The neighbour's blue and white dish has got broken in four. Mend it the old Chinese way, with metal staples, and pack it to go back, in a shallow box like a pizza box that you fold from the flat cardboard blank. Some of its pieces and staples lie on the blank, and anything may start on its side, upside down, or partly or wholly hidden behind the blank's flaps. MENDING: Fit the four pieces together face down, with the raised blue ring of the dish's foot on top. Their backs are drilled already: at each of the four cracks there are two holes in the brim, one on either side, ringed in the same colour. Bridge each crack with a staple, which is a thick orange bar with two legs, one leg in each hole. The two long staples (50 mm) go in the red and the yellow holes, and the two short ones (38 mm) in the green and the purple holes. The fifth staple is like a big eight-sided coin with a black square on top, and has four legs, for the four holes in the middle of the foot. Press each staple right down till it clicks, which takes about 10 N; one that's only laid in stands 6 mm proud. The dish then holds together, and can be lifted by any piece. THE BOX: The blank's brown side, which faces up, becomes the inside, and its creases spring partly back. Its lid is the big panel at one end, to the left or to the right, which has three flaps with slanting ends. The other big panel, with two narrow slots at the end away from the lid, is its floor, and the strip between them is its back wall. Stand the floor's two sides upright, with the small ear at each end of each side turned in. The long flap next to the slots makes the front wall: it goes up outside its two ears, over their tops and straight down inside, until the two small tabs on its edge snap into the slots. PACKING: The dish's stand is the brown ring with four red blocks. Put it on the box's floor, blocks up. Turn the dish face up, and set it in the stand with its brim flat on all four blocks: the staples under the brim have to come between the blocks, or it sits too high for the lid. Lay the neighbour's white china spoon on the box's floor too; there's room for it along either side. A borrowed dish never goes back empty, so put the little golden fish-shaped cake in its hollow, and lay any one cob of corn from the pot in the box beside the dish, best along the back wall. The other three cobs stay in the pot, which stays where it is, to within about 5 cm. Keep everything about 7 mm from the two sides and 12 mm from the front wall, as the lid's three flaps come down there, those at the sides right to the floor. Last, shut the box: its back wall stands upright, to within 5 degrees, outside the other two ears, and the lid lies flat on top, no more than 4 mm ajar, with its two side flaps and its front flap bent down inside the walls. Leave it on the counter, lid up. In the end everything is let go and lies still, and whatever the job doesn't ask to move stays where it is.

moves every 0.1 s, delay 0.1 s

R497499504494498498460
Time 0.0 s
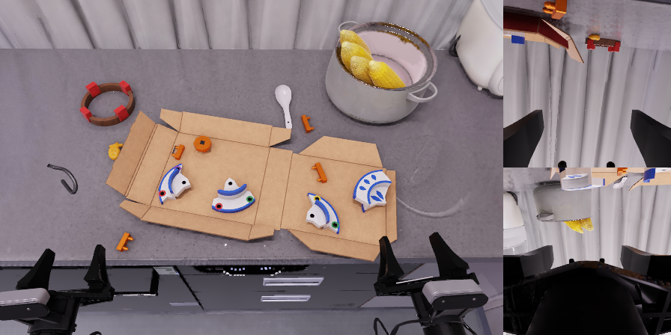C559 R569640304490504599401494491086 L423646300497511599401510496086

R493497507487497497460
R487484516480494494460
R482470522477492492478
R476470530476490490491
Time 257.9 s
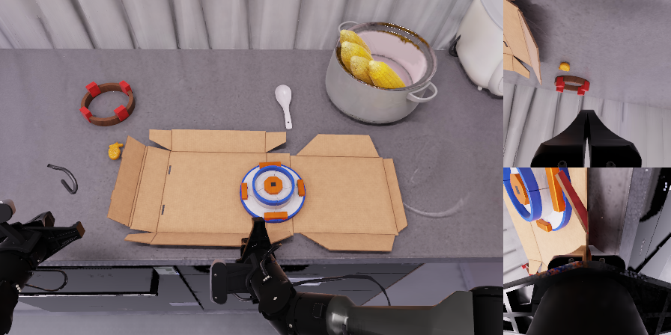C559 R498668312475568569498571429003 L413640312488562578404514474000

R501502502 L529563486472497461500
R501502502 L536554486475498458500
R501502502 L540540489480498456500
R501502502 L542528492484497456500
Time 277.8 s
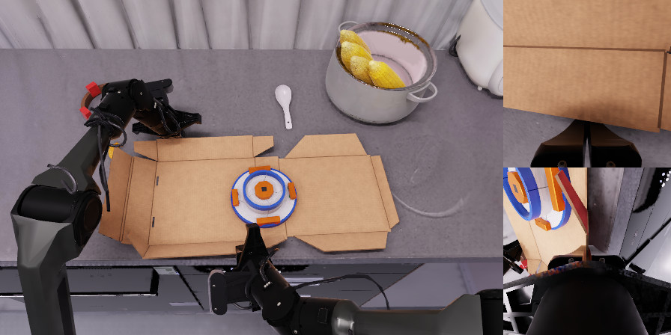C559 R495668308467569565504570428003 L458672381526592528404527503000

L501502497
L501502497
L501502498
L501502498
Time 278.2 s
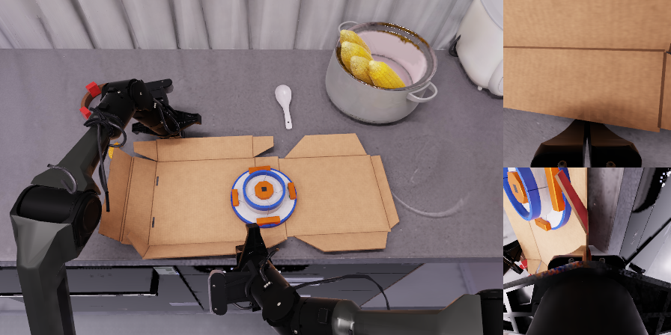C559 R495668308467569565504570428003 L458671381526592528404527503000

L501501497
L501498495
L501495493
L501493492
L501492491
L501491491
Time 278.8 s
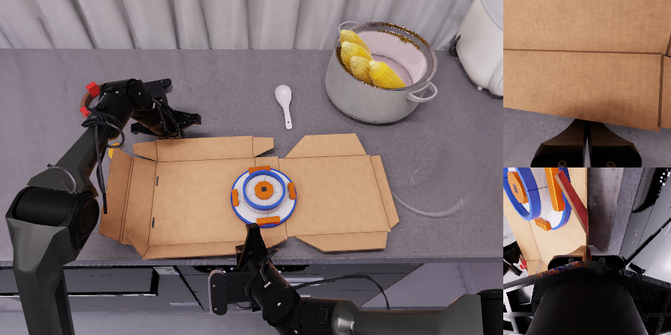C559 R495668307467569565504570428003 L458670379527592528404527504000

L501491491
L501491491
L500492492
L500493493
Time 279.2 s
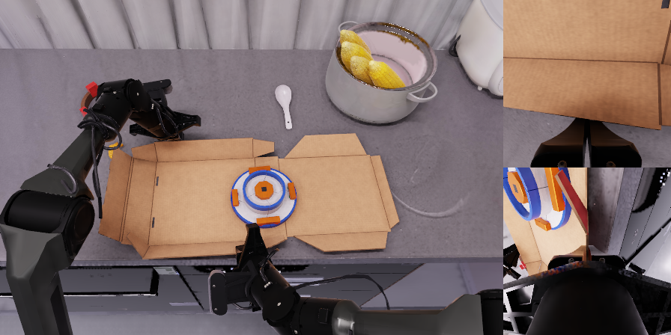C559 R495668307467569565504570428003 L458667376527593527404527504000

L499495497
L499497500
L498497502
L498498502
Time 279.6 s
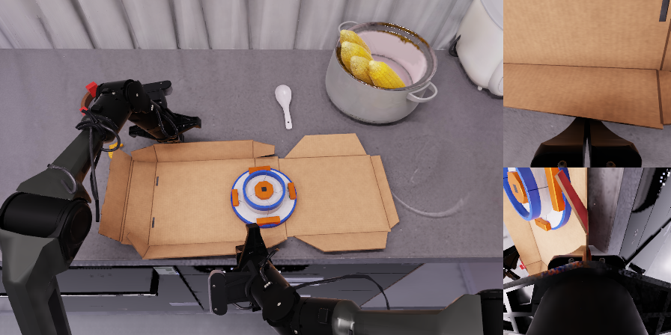C559 R495668307467569565504570428003 L459666374527593526404527504000

L498498502
L498498502
L498498502
L498498502
L498498502
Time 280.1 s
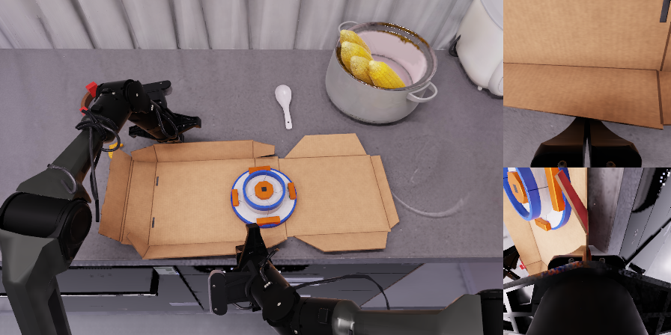C559 R495668307467569565504570428003 L459666374527593526404527504000

L499498502
L499498502
L499499502
L499499502
L499499502
L499499502
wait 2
L500498500
L500498498
L500497495
L500497492
